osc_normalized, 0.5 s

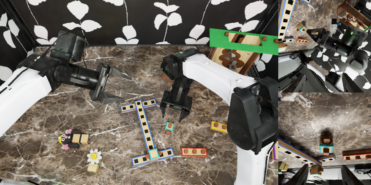R 284 -113 85, -36 12 -92, -31 -95 0, 57. L 303 58 252, 5 -86 -51, 69 -34 64, 64. Camera 1 5 712, 53 1 -85, 0 -100 -1

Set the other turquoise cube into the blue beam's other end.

[-0.031, -0.001, -0.136, 0.000, 0.000, 0.000, -0.25, 0.000, 0.000, 0.000, 0.000, 0.000, 0.000, -0.42]
